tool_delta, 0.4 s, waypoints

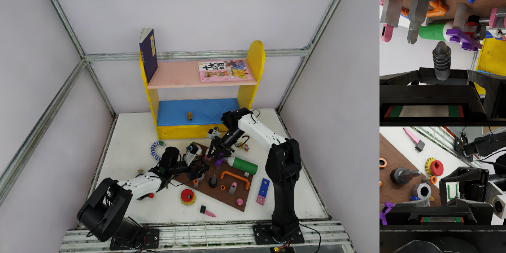R 94 701 410, -65 63 -43, -66 -74 -9, 45. L 51 730 388, 90 32 30, -38 23 89, 60. Camera 877, -1 76 65, 100 2 0

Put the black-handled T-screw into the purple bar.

R499501544500503499501 L503499500500500500487
